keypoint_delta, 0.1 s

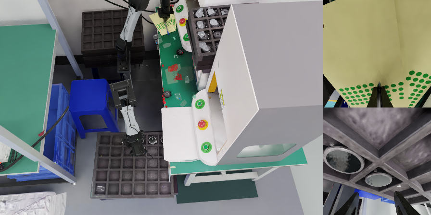R -176 1418 501, -25 94 25, -70 0 -71, 53. L 28 1332 1323, -3 100 -3, 98 3 20, 7. Camera 1353, 0 90 44, 100 0 0

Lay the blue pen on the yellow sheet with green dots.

R495508502499499503499500503 L501499501495499500508500503
